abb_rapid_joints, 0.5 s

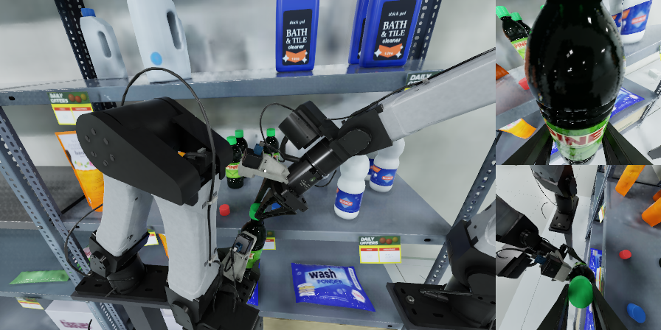R joints 64 79 46 -15 -24 -29, 98 44 139, -9 73 -68, 98 18 7, 30. L joints -108 122 24 8 -78 -75, 99 81 -6, 93 -30 -21, -35 -90 -25, 60. Camera -255 11 420, 89 13 -45, 12 -99 -5
T_ROB_R: MoveAbsJ [63.9,78.7,45.9,-14.7,-23.6,-29.0], vmax, fine, tool0;
T_ROB_R: g_MoveTo 29.9;
T_ROB_L: MoveAbsJ [-107.8,122.2,24.4,8.2,-78.0,-74.8], vmax, fine, tool0;
T_ROB_L: g_MoveTo 59.7;

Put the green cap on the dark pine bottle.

T_ROB_R: MoveAbsJ [63.8,75.6,49.6,-20.7,-23.7,-29.0], vmax, fine, tool0;
T_ROB_R: g_MoveTo 0.0;
T_ROB_L: MoveAbsJ [-107.8,122.4,24.8,9.6,-82.0,-75.6], vmax, fine, tool0;
T_ROB_L: g_MoveTo 19.4;
